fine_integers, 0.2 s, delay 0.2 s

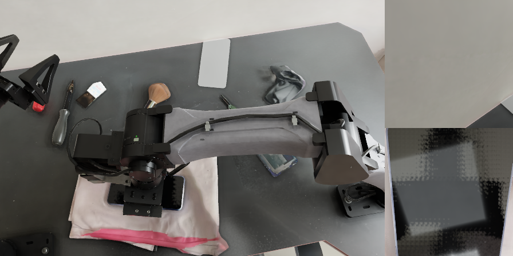R 88 99 51, 2 12 -99, 97 -23 0, 91. L 305 253 241, 78 -62 -2, -62 -78 1, 91. Camera -80 32 667, 42 -7 -91, -16 -99 0
8792,9864,5107,-24022,-18974,-1417,9144,30467,25332,24113,18527,-6379,18122,9122

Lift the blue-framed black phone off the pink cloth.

8665,9135,6075,-24223,-19134,-1008,9200,30467,25332,24112,18511,-6380,18138,9200
